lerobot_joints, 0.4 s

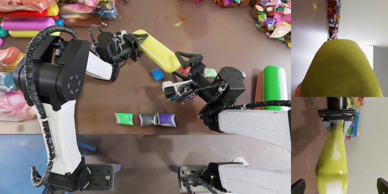R joints 2 89 19 62 -34 -93, 364 -108 159, 80 59 -11, 10 5 99, 93. L joints -11 131 66 64 41 -95, 521 4 129, 62 -78 -2, 10 5 99, 36. Camera 55 -1 549, 42 1 -91, 1 -100 0
{"right_j1.pos": 1.7, "right_j2.pos": 88.8, "right_j3.pos": 19.3, "right_j4.pos": 61.8, "right_j5.pos": -34.3, "right_j6.pos": -93.0, "right_grip.pos": 99, "left_j1.pos": -11.1, "left_j2.pos": 131.2, "left_j3.pos": 65.7, "left_j4.pos": 63.9, "left_j5.pos": 40.7, "left_j6.pos": -95.2, "left_grip.pos": 38}

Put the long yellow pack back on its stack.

{"right_j1.pos": 0.0, "right_j2.pos": 67.5, "right_j3.pos": 19.5, "right_j4.pos": 32.9, "right_j5.pos": -31.7, "right_j6.pos": -85.8, "right_grip.pos": 100, "left_j1.pos": -11.1, "left_j2.pos": 131.0, "left_j3.pos": 65.7, "left_j4.pos": 64.2, "left_j5.pos": 40.8, "left_j6.pos": -95.1, "left_grip.pos": 0}
